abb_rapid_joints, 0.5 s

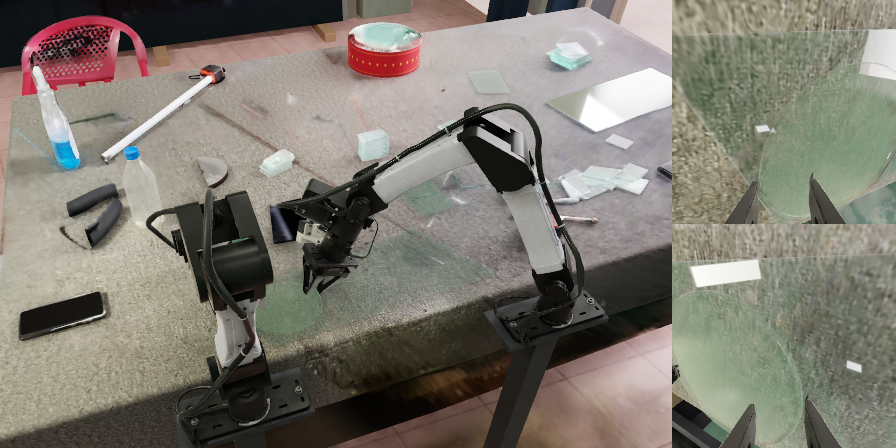R joints 59 118 80 -31 -12 52, 211 114 33, 1 42 -91, 16 -90 -41, 30. L joints 2 76 33 -44 24 -4, 194 241 30, 7 -40 -91, 8 -91 40, 31. Camera -571 351 891, 72 -26 -65, -34 -94 0
T_ROB_R: MoveAbsJ [58.6,118.3,80.1,-30.6,-11.8,52.1], vmax, fine, tool0;
T_ROB_R: g_MoveTo 30.4;
T_ROB_L: MoveAbsJ [2.4,76.2,33.3,-43.8,24.0,-3.8], vmax, fine, tool0;
T_ROB_L: g_MoveTo 31.1;

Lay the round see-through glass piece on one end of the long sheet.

T_ROB_R: MoveAbsJ [59.5,118.9,79.2,-26.5,-13.5,52.6], vmax, fine, tool0;
T_ROB_R: g_MoveTo 30.0;
T_ROB_L: MoveAbsJ [2.3,77.4,31.2,-39.8,29.4,-3.6], vmax, fine, tool0;
T_ROB_L: g_MoveTo 30.0;
